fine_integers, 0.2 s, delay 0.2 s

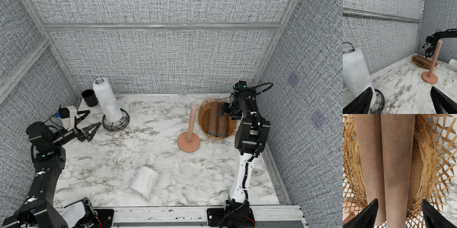R 489 -369 89, 18 13 -98, -20 -97 -16, 69. L 318 273 308, 70 -71 -1, -71 -70 2, 90. Camera -120 -50 882, 62 0 -78, -1 -100 0
48903,-36919,8865,-29663,3196,-2470,6860,31759,27270,30821,17619,-7198,17336,9040

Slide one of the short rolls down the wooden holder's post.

44629,-38178,13932,-30097,2595,-1723,6918,31757,27271,30814,17622,-7193,17332,9100
